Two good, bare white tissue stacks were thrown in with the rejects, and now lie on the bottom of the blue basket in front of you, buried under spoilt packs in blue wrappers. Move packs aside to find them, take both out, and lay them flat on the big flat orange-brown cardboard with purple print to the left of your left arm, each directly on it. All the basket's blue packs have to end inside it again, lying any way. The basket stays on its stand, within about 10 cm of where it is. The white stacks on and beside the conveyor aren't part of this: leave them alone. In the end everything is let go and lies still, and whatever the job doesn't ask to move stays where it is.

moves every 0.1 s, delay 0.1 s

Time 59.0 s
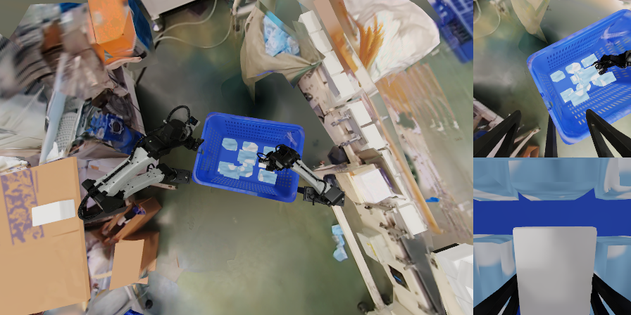C582 R545830277470595509520497598083 L436691303532585541579500438093

R493485510502500501490
R493480509
R491474511503500502490
R491464512503500502490
R486454517504500504490
R482443521505500505490
R481438522505500506490
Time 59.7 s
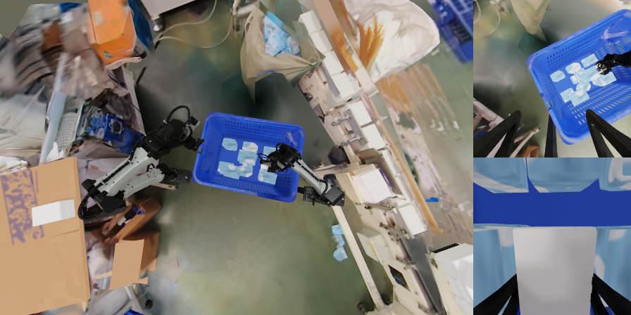C582 R548825273473596506520500598083 L436691303532585541579500438093

R485444518504500505490
R490453513502500504490
R492468510502500503490
R494479508
R492485509501500503490
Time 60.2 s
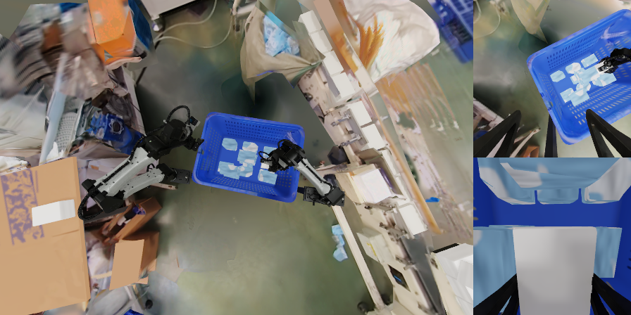C582 R547810274473596506520500598083 L436691303532585541579500438093

R491485510502500503490
R490485511502501503490
R490485511502501503490
R490485511502501503490
R490485511502501503490
R491487511502501503490
R492490509
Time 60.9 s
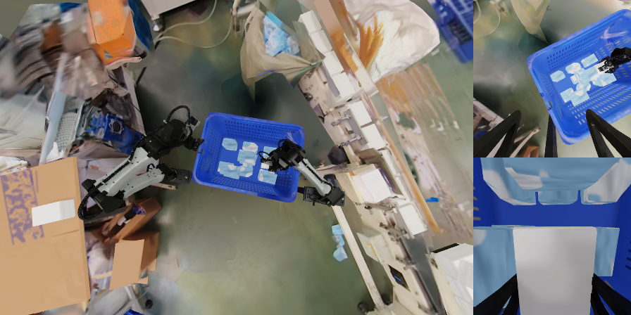C582 R547808275472596506519499598083 L436691303532585541579500438093

R497495504
hold
R502501498
hold
hold
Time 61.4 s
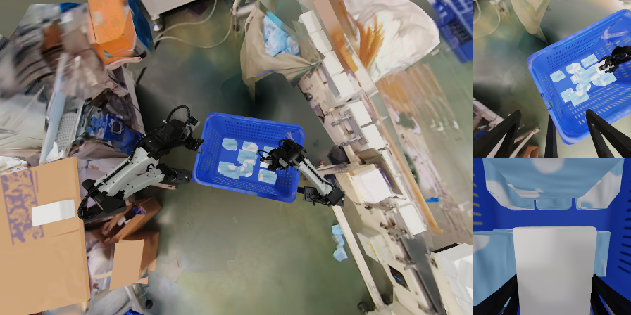C582 R546806276470595507520499598083 L436691303532585541579500438093

hold
R498490499
R496478499500499500490
R492458496
R487444494
R480444482
R476452468502499501490
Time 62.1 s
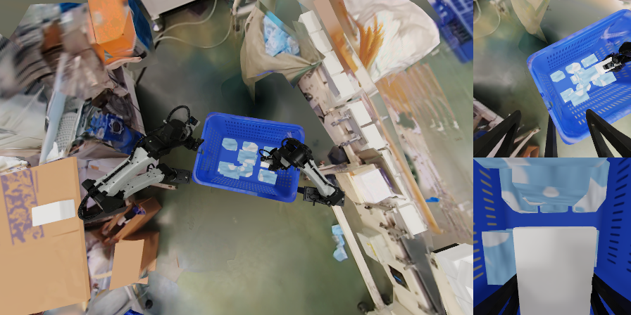C582 R546796276470595507520499598083 L436691303532585541579500438093

R488486448499500496490
R503513438497502492490
R500527451499505494490
R492532465502506498490
R490532478504507500490
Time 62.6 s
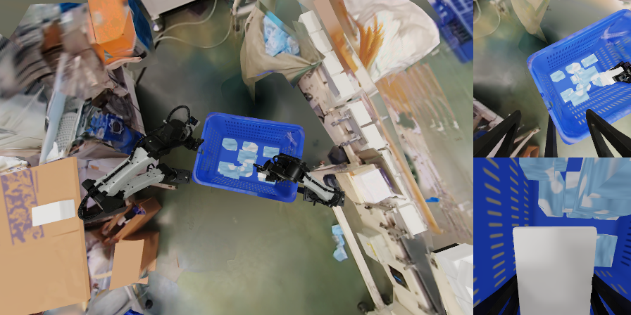C582 R539787255472596501515503599083 L436691303532585541579500438093

R487531486505506502490
R491529493506505502490
R497529497505505501490
R501525501505504500490
R502522503505503500490
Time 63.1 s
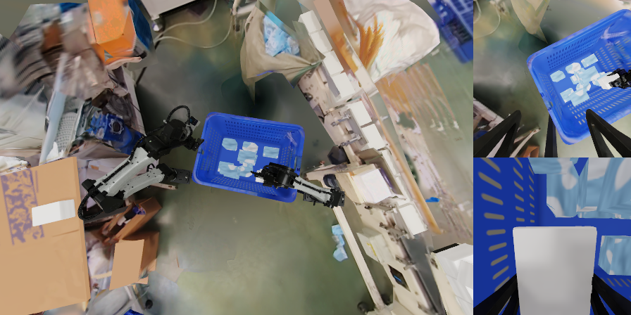C582 R535797248471596502518503598082 L436691303532585541579500438093

R497511505505502501514
R493504506505501501512
R493500506505501501510 L508506496500503500500
R495497505505501501500 L516513491500505500500
R499492504505501500500 L531526484500510500500
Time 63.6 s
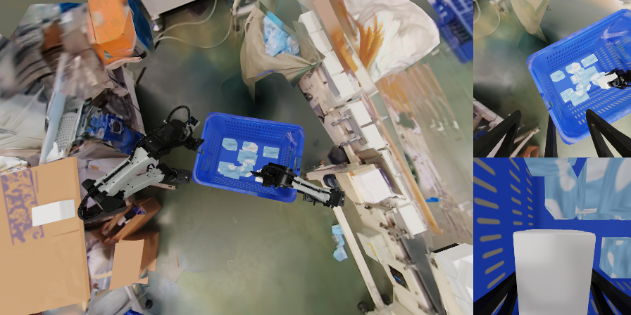C582 R534798248469595503519503598093 L437691303533586540578500437093

R502486503504501499500 L540536480500512500500
R501473503504501499500 L550543478501513499500
R501464504504501499500 L557544479503513497500
R513456510504507498500 L563544479504513495500
R527452516504512497500 L566542480504513493500
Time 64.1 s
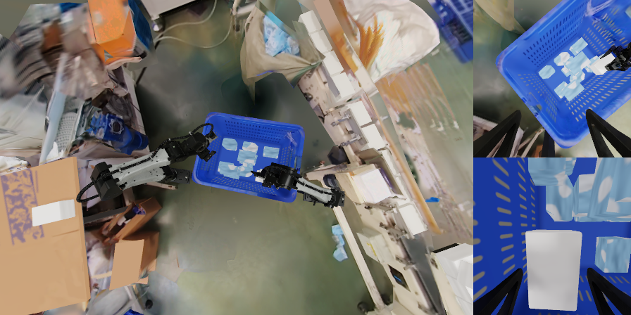C582 R533788249468595504520503598093 L453709290535589528561500421093

R544448520503518496500 L574535482505513490500
R553445525502523495500 L581530483505514488500
R555442526502525495500 L583530482505515488500
R554441525502525495500 L586529481504515487500
R557442523502525494500 L583531477503516488500
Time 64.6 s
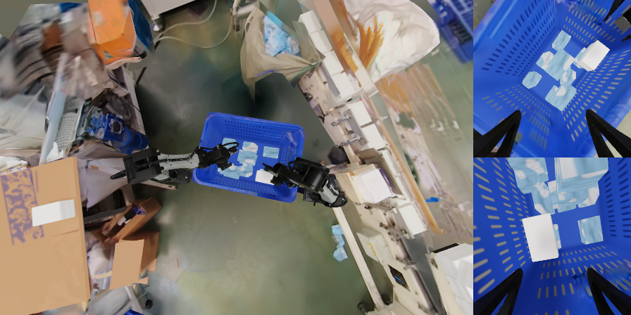C582 R549763255469594511542503591093 L476730279540590519542500409093

R562444520500525492500 L579535473502518490500
R562442521499525492500 L575538471502519492500
R562441522497524492500 L573540468502520492500
R564445513495522490500 L569543466501520494500
R566451504491519488500 L564546465500521497500
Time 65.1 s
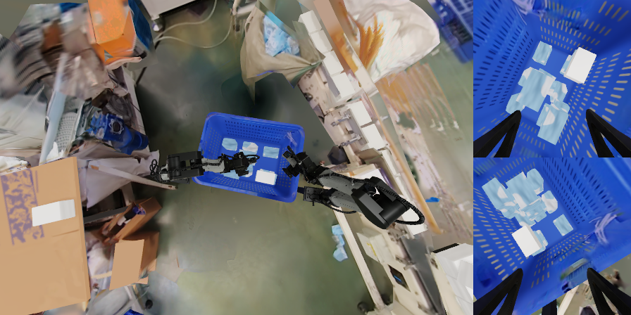C582 R566733271470591530572502569093 L503749269548587511522500403093

R558457498490515488500 L562548464500521498500
R552461495489513490500 L559549464500522498500
R540468492490508491500 L550551464500521501500
R531471492491506493500 L542553464500520503500
R521482488491502494500 L533550468500518504500
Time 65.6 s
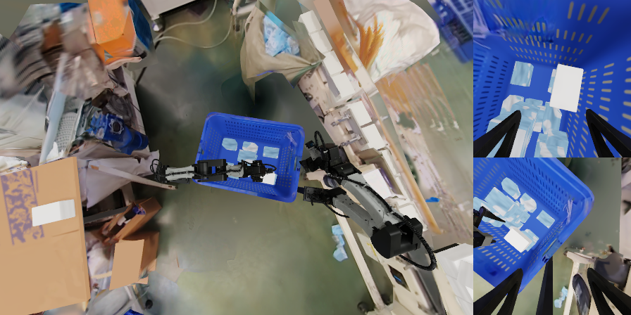C582 R585715275482593532587500549093 L528765258554584501501500400093

R516490485491501495500 L526548471500517505500
R509496487493499496500 L517543477500514505500
R505496493496498497500 L511540482500511504500
R502495500499498498500 L494540487500508506500
R501494503 L482541489500506508500
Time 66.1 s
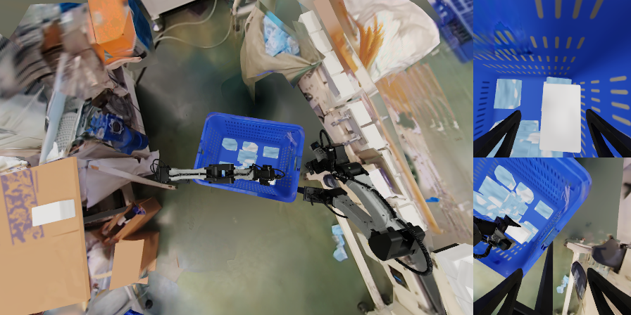C582 R591712270487596524589501546093 L544781250554584493484502401093

R501494504 L479533491499505508500
R501494504 L485522491499504506500
R500494505 L492512491499504503500
R501496503 L497507492499503501500
R501499502 L497507492499503501500
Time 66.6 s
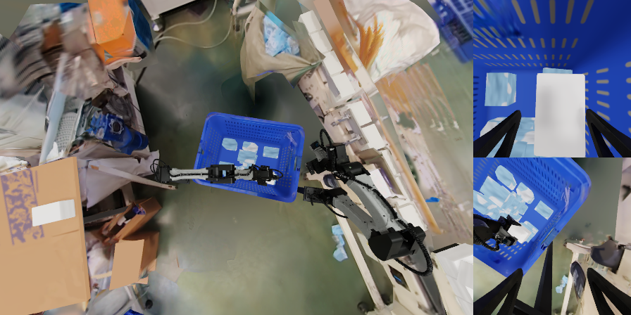C582 R590711271487596525588500547093 L540788249549587492483501402093

L497507492499503501500
L497507493499503501500
L495507495
L496506498
L498503500
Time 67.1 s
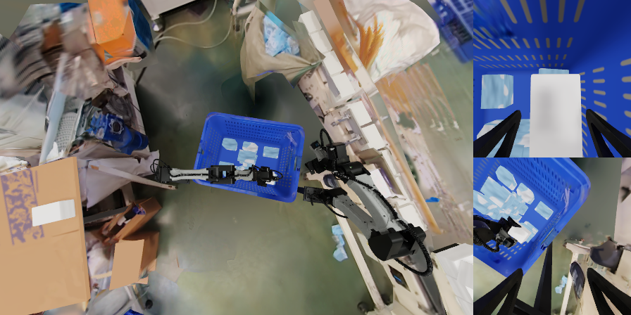C582 R590710271487596525588500547093 L539790247549587490480500402093

hold
hold
hold
hold
L497501500500500502500
L494503499499500503500
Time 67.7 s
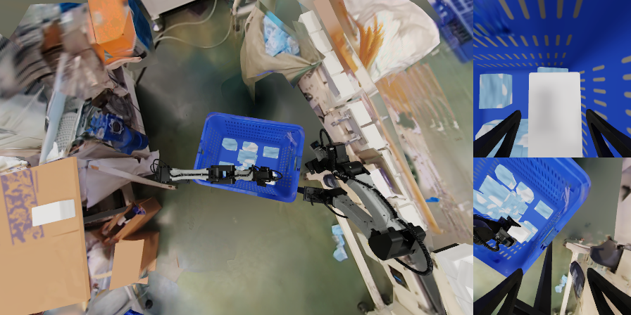C582 R591711271487596524588500547093 L539790247548587490479500402093

L491508499499500504500
L490513499499500504500
L492516500
L494518500
L498517500
